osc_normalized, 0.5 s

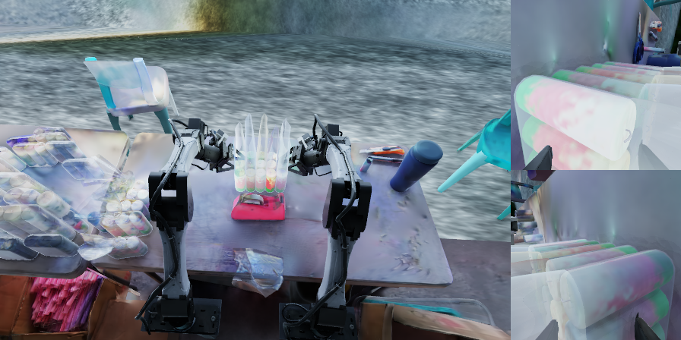R 499 -93 117, 17 80 -57, -6 -57 -82, 55. L 496 79 117, 14 -82 -56, 6 -56 83, 62. Camera -86 -9 947, 55 2 -83, 5 -100 1

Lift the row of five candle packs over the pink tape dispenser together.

[-0.103, 0.057, 0.626, 0.032, -0.028, 0.032, -0.14, -0.099, -0.051, 0.624, -0.051, -0.038, -0.020, -0.27]
